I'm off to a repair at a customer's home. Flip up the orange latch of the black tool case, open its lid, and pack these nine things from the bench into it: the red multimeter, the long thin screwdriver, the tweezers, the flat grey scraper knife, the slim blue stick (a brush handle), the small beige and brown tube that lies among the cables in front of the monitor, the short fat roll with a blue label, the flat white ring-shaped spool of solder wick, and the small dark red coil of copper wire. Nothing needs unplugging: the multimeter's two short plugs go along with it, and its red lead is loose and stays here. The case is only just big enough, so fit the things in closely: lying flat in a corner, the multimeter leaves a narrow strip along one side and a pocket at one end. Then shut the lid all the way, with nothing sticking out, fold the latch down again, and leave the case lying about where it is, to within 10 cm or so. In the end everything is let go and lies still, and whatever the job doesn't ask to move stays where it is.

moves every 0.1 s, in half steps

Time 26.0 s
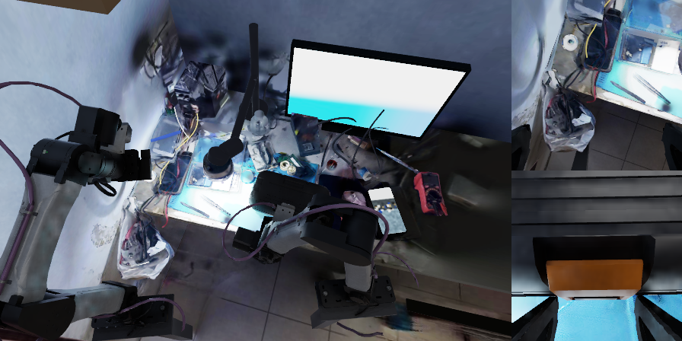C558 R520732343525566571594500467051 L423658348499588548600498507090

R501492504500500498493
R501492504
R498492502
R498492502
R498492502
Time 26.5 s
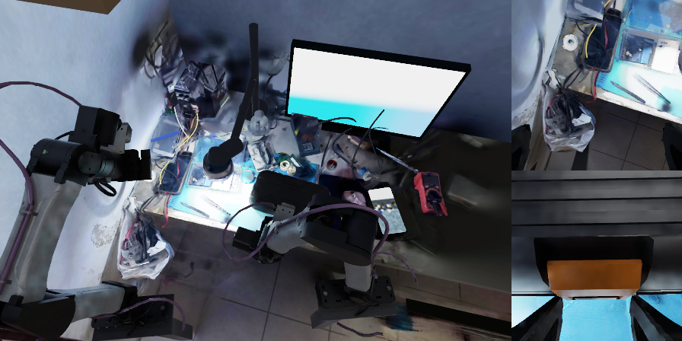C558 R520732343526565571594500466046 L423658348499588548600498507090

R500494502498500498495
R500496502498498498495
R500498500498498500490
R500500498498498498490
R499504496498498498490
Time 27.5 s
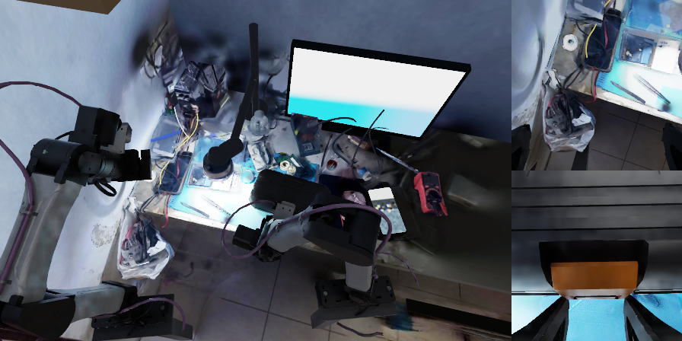C558 R520730344525567570594500466038 L423658348499588548600498507090

R493500483459498513500
R493500481456498515500
R493500479452498516500
R490500477452498516500
R490498477450498516500
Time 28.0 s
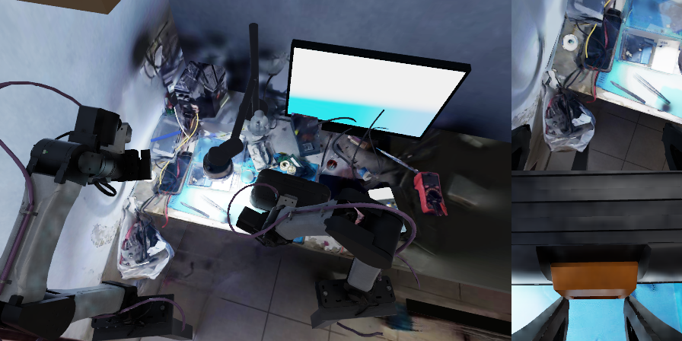C558 R519729342519584550594500466038 L423658348499588548600498507090

R490498477450498516500
R490496475450498518500
R490496473450496518500
R492498475463496512500
R493502479475496508500
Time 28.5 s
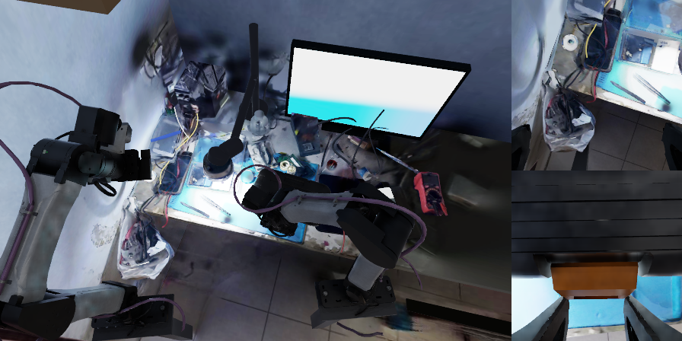C558 R519727340511595528594499466038 L423658348499588548600498507090

R493504483485498504500
R493504483488498504500
R493506483490498504500
R493506483490498504500
R494506485490498504500
R494506485490498504500
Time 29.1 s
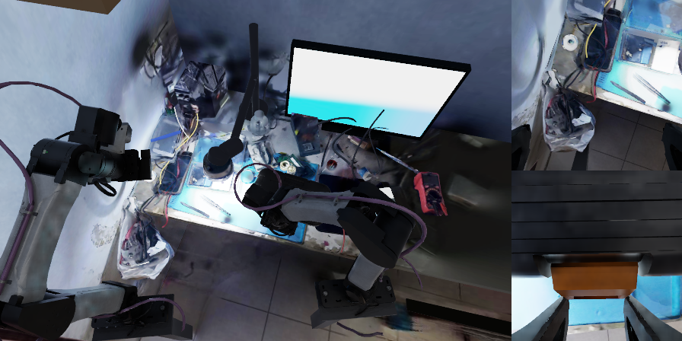C558 R519727340510596526594499466038 L423658348499588548600498507090

R494506485492498503500
R496504486492498503500
R498504488
R498504488
R498504490
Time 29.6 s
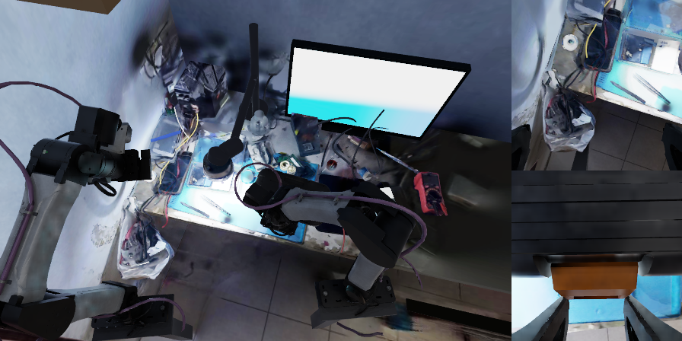C558 R519727340510596525594499466038 L423658348499588548600498507090

R498504490
R499502494
R499502496
R499502496
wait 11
R503478506500500500508
R504452512
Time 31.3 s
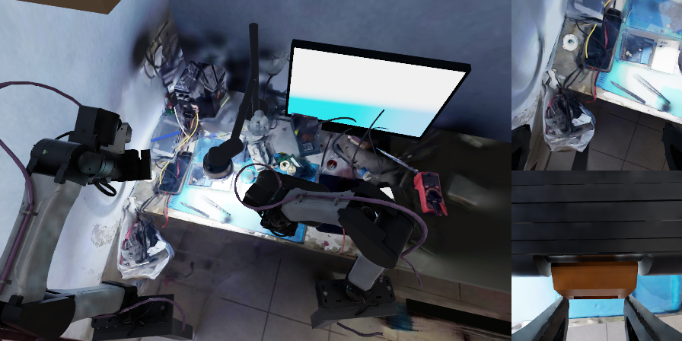C558 R518727338509597522594499467038 L423658348499588548600498507090

R508426523502498500500
R512406539508498497500
R517394558514500496500
R522388577521500493500
R529390591527500492500
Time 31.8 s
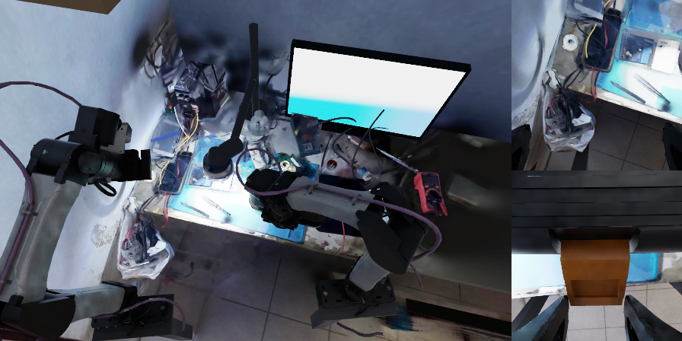C558 R519714338506599514595499468038 L423658348499588548600498507090

R532394602535500488500
R534404610539500488500
R537410616543500487500
R540416621544500485500
R540420625548502484500
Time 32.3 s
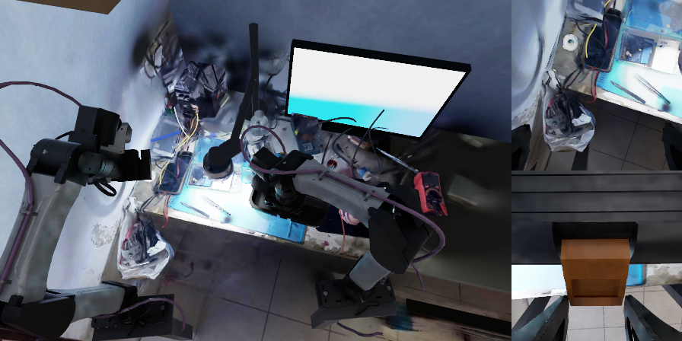C558 R521703345506598516595499469038 L423658348499588548600498507090

R534434614546502485500
R530448597542502485500
R523460583538504486500
R523464579537504488500
R522464577537504488500
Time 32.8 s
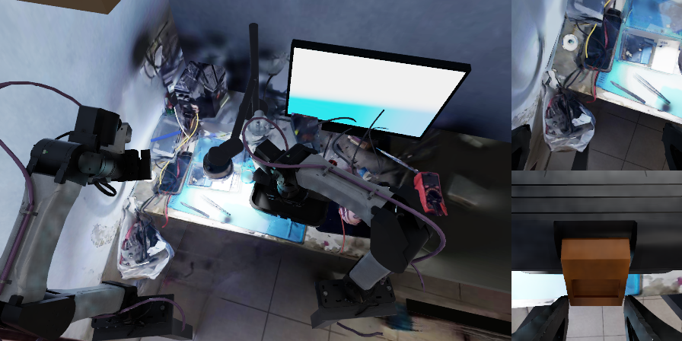C558 R523700349507598520595499470038 L423658348499588548600498507090

R520464578537504488500
R520466572535504488500
R516472560531504489500
R511482543523504492500
R506488527515504494500
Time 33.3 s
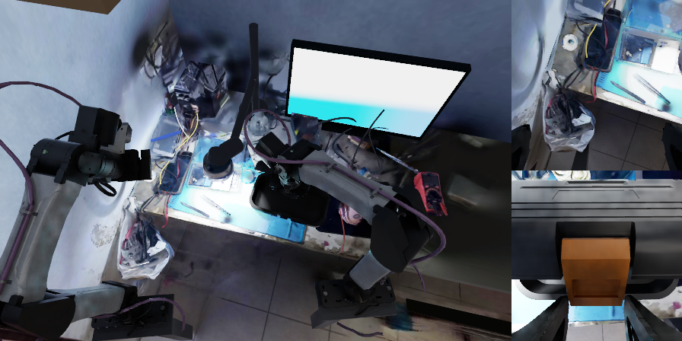C558 R525697357511594532595499469038 L423658348499588548600498507090

R503492516510504496500
R500494510506504497500
R499496504
hold
R497500496
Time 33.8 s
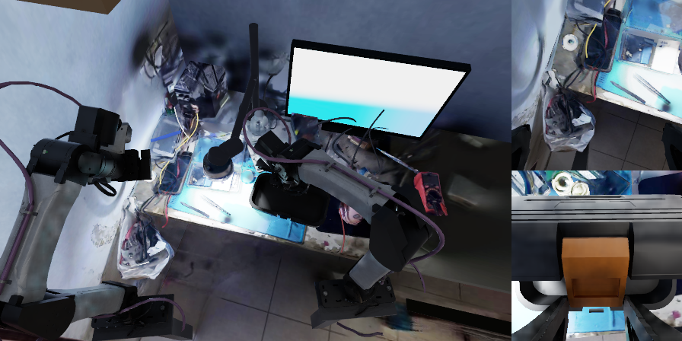C558 R526696359514593535595498468038 L423658348499588548600498507090

R497500496
R497502496
R497502496
R499502496
R499502494
R499502494
R499502496
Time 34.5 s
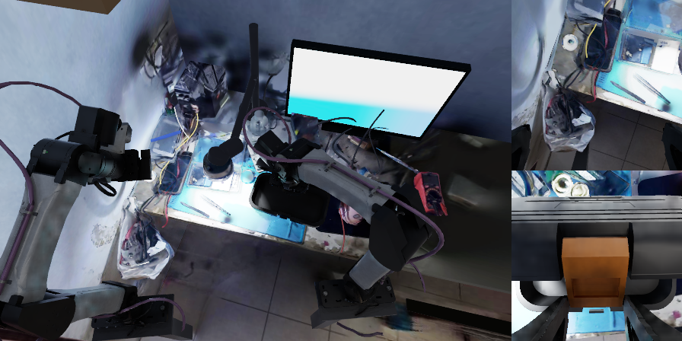C558 R526695360514592535595498467038 L423658348499588548600498507090

R499502496498500502518
R499502496498500502518
R503504491496498499511
R508510485493496495500
R510510484493496495500
R510510484493496495500
R507528493499496494500
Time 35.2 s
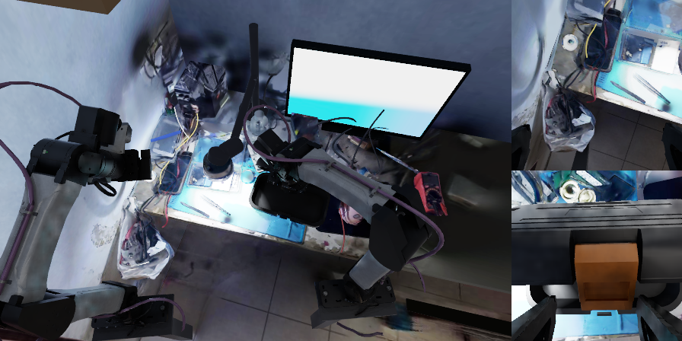C558 R524695361512592537594501466055 L423658348499588548600498507090

R506546501505498493500
R513534530517498489500
R516506562529498489500
R520484590539498490500
R530482601541500487500
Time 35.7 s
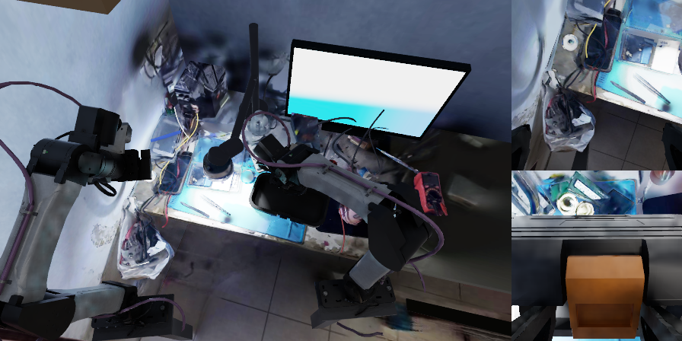C558 R526698365515588546595500468055 L423658348499588548600498507090

R530486586534500486500
R530488588532500487500
R527496583530500487500
R525502579528502487500
R521502568524502488500
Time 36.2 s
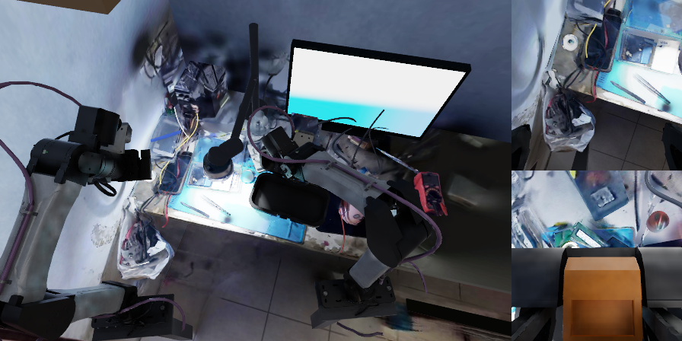C558 R531697378519579558595500468055 L423658348499588548600498507090

R518502560519502491500
R516502552515500494500
R515504546511500494500
R513504543509500494500
R512506539508502497500
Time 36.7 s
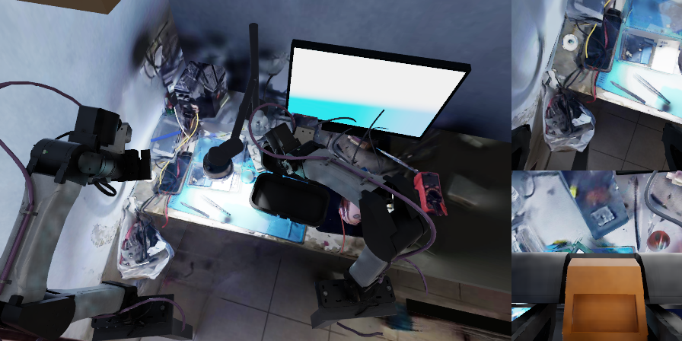C558 R533698384521576562595499469055 L423658348499588548600498507090

R512506537508502497500
R510502537508502497500
R507500533508502499500
R507498529508502499500
R504494526508502499500
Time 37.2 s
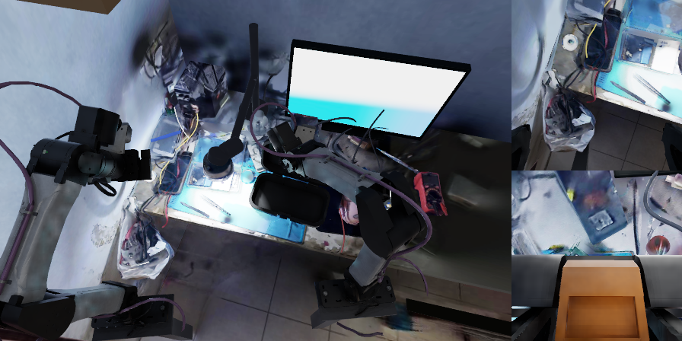C558 R534699386522575562595498469055 L423658348499588548600498507090

R504494524508502499500
R504494524508502499500
R504494524508502499500
R501494522508502501500
R501492516
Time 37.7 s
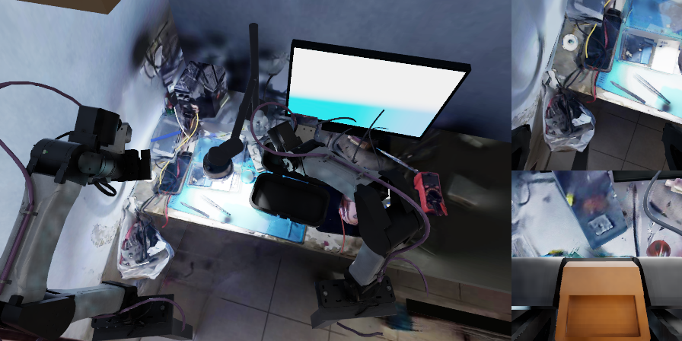C558 R534700388523574563595498468055 L423658348499588548600498507090

R500492510
R499492506
R499494504
R498494502
R500496500
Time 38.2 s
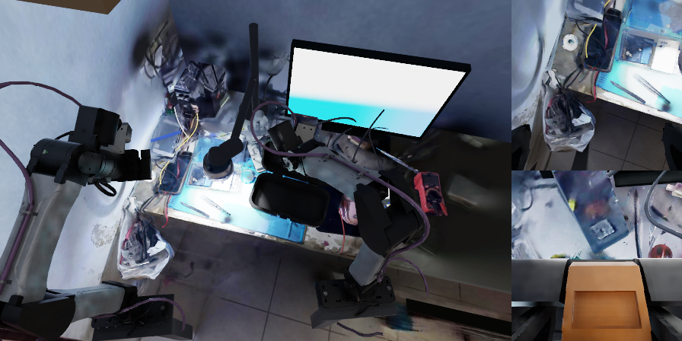C558 R534699389522573564595499468055 L423658348499588548600498507090

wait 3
R492488473
R483476446
R483470432
R486472409492500501500
R496484397486500502500
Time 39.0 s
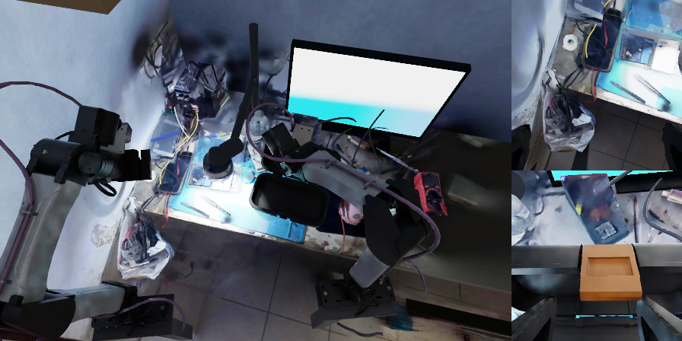C558 R531692383521570568595502468055 L423658348499588548600498507090

R502496384480500501500
R512510407479502497500
R521516403477504496500
R524520397477504496500
R522512381475502496500
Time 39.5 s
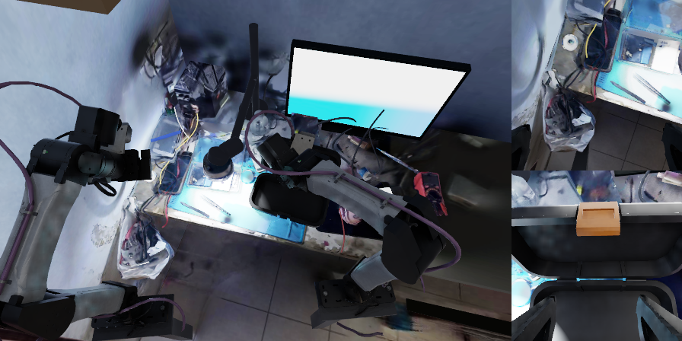C558 R529687369518574565595503469055 L423658348499588548600498507090

R522512399479502497500
R527512401479504495535
R528516396477504494535
R526514386475504494518
R529514400477504494500
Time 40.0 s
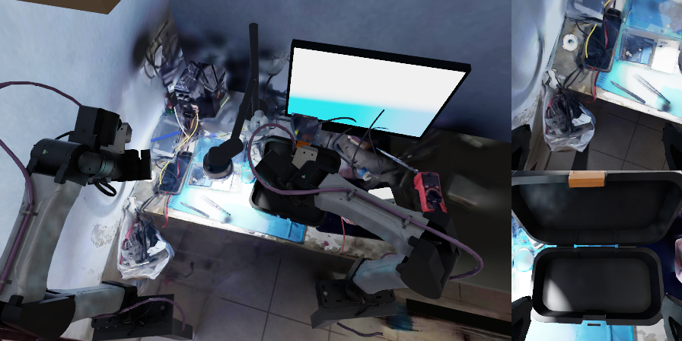C558 R528683354515577562595505470089 L423658348499588548600498507090

R533514412479506493500
R532514420479506493500
R527512425481504493500
R525510431481504493500
R525508439483504495500
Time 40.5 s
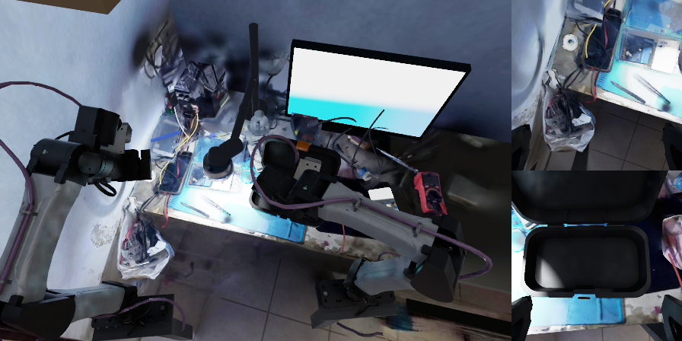C558 R529683344517580558595503469089 L423658348499588548600498507090

R524506446485504496500
R522506450485502496500
R523506452485502496500
R521508454485502494500
R521508454485502494500
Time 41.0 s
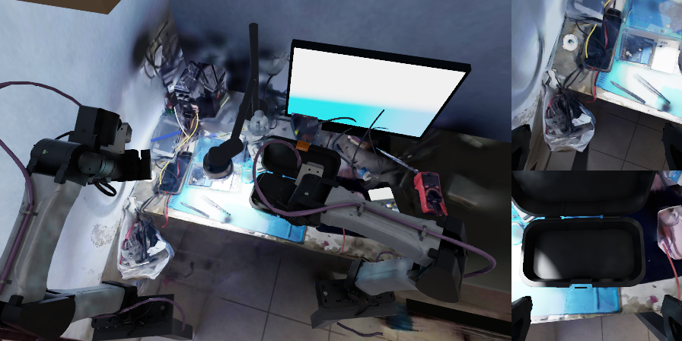C558 R529682340516581557595503468089 L423658348499588548600498507090

R520508458485502494500
R521510464485502494500
R521510468487502494500
R520510471487500494500
R520510473487500494500
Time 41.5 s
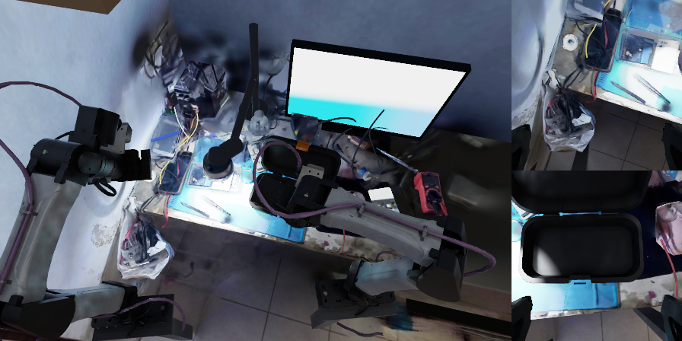C558 R529682338516581556595503468089 L423658348499588548600498507090

R520510473487500494500
R519510477489500494500
R515508481491500495500
R510508488495500495500
R507506495
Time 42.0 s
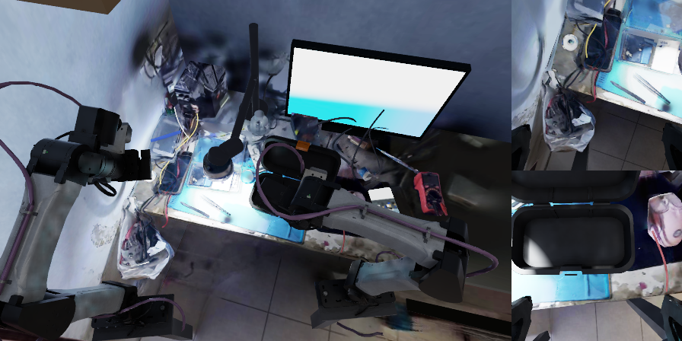C558 R531682335518584552595500467089 L423658348499588548600498507090

R504506499
R502506502
R502504502
R502504502
hold
hold
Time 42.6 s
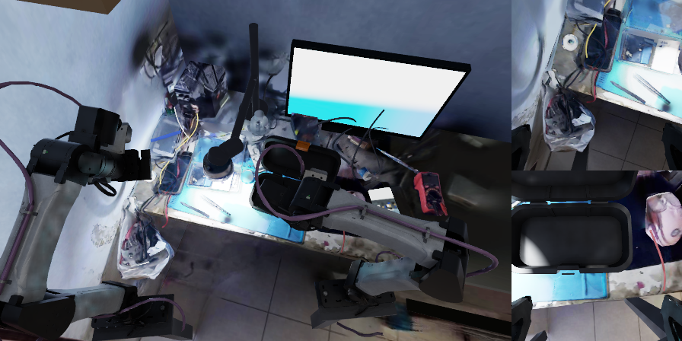C558 R532683335519584552595499468089 L423658348499588548600498507090

hold
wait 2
R541510514494498503500
R583520525488496504500
R617524534483494507500
R615522534481484509500
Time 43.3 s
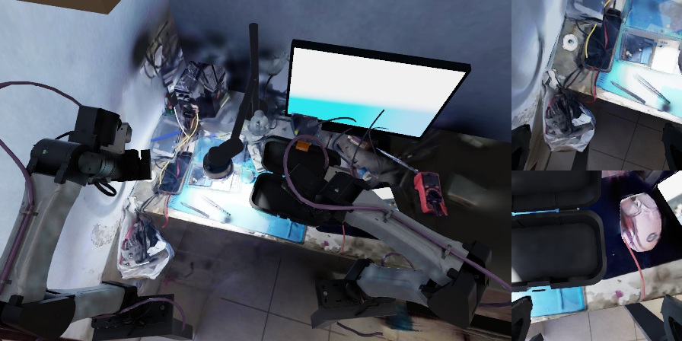C558 R549686338521587545592498460089 L423658348499588548600498507090

R605526538481474509500
R598530541479468509500
R595530548482462511500
R593526552484460513500
R594528558486458512500
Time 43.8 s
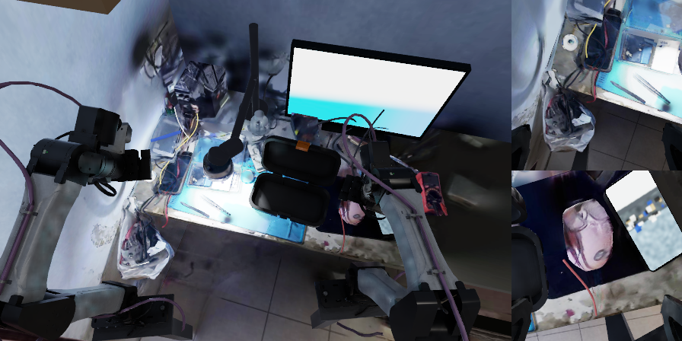C558 R578693343517594528591496459089 L423658348499588548600498507090

R597526562488458512500
R602516569492460511500
R611506575498464511500
R617504575499466508500
R622510570497470507500
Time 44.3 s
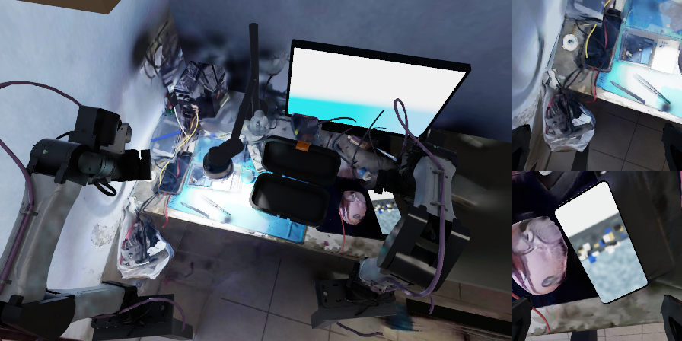C558 R603701351507599514595498468089 L423658348499588548600498507090

R624514565495472505500
R625516561493476505500
R627518557491478506500
R625520549487482508500
R618528540485484508500
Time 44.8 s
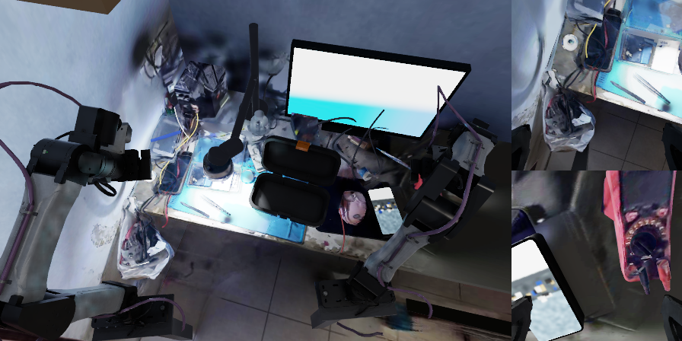C558 R631706363504600507597498476089 L423658348499588548600498507090

R610538531483484509500
R569552515485488508500
R535564505489490508500
R508556497493492509500
R504544501497494507500
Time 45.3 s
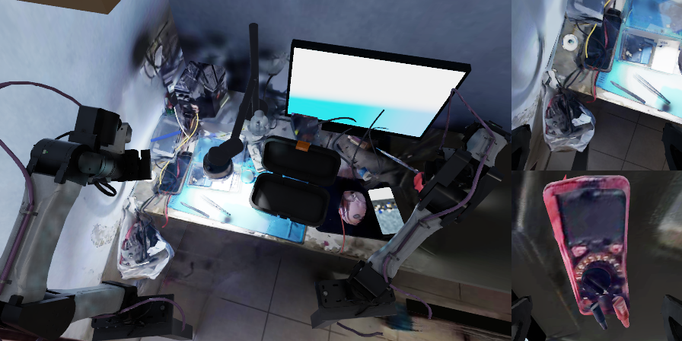C558 R644716366501600499598498481089 L423658348499588548600498507090

R505532505501496504500
R503524504
R503518504
R501516504
R501514504
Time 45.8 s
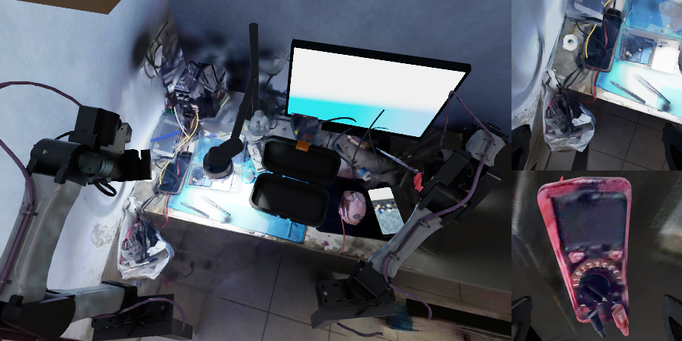C558 R644717366502600499598498482089 L423658348499588548600498507090

R500514502
R500514502
R498510502
R496506503
R497500505
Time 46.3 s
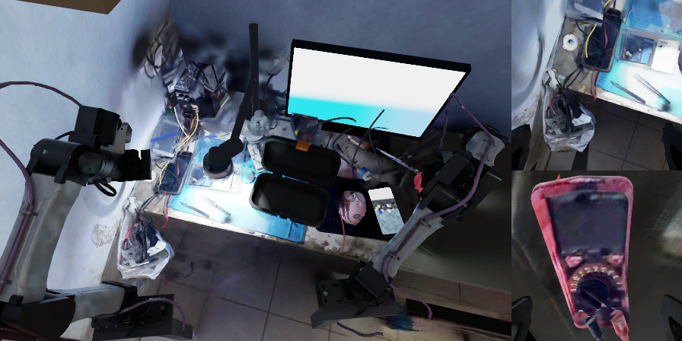C558 R644719366500600499598499482089 L423658348499588548600498507090

R498498502
hold
hold
hold
hold
R500514500500496500500
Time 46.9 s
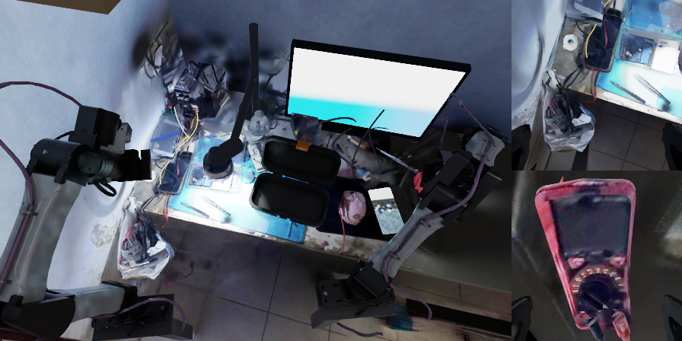C558 R644719366500600499598500482089 L423658348499588548600498507090

R500530500500492500500
R500540500500490500500
R500542502500490500500
R503536504500492500500
R503524506
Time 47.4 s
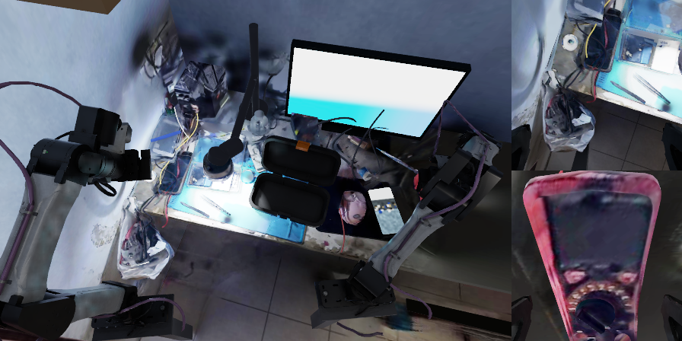C558 R644726366499600499599501487089 L423658348499588548600498507090

R503518504
R500518502502496500500
R500522502500494500500
R500524502
R500524502
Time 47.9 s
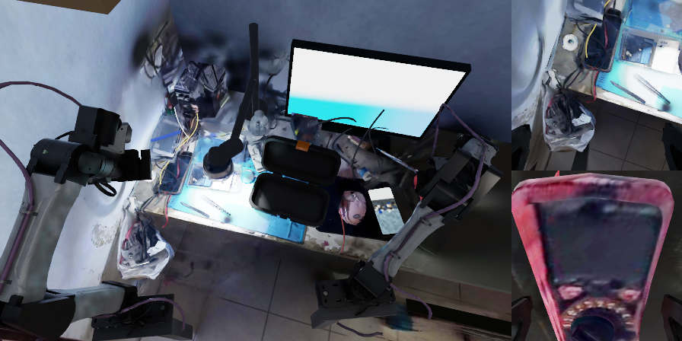C558 R644729366499600499599501490089 L423658348499588548600498507090

R500518500500496500500
R498512500
R500508502
R500506500
R498506500
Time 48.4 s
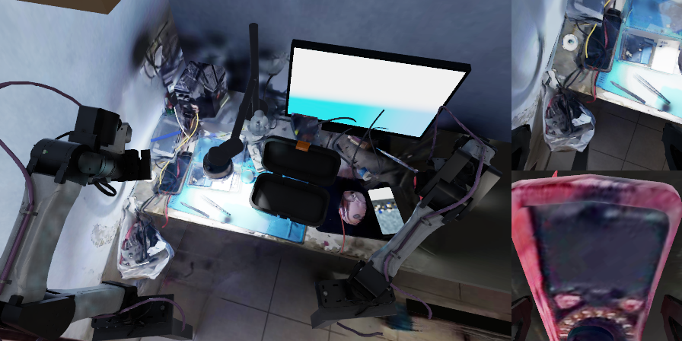C558 R644730367500600499600500491089 L423658348499588548600498507090

R498506498
R498506498
R498504498
hold
hold
hold
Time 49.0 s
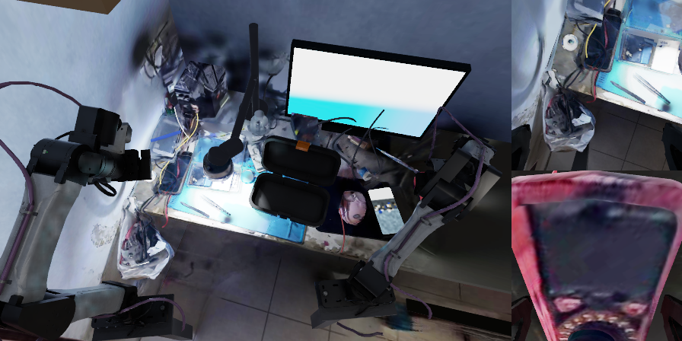C558 R644731366499600499600501491089 L423658348499588548600498507090

R500500500500500500460
R500500500500500500460
R500500500500500500470
R498500500500500500478
R498500500500500500478
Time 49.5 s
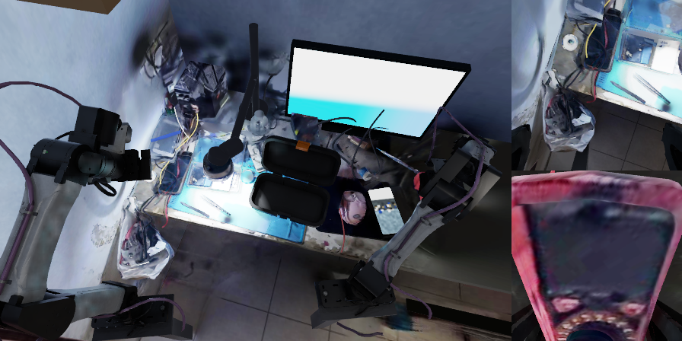C558 R644731366499600499600500491063 L423658348499588548600498507090

R498500500500500500478
R491454497
R485410494500496500490
R448396480500484500490
R416384467502474498490
R387390463507464495490
R372406462507458493490
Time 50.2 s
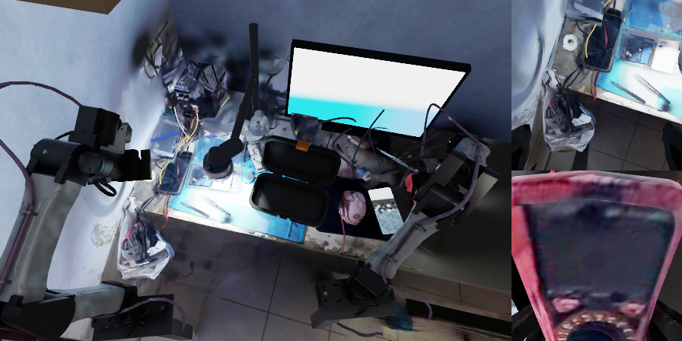C558 R630721360497600496600504503063 L423658348499588548600498507090

R374428461507456495490
R381444462507456495490
R387448465511458492490
R387448467513458492490
R384448470513458492490
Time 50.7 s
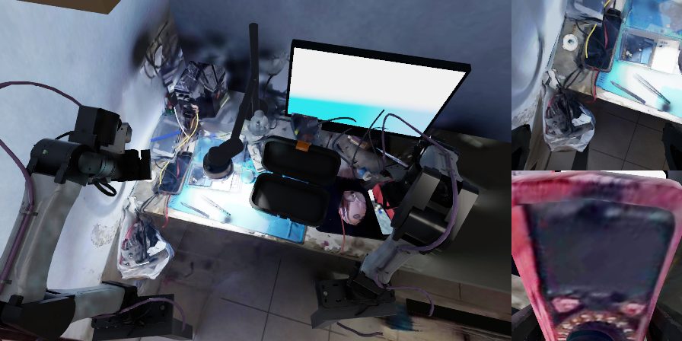C558 R602715349497600494595505532063 L423658348499588548600498507090

R382450472513458494490
R377460481510458496490
R372468486506458497490
R371478504504460499490
R371484518504464499490
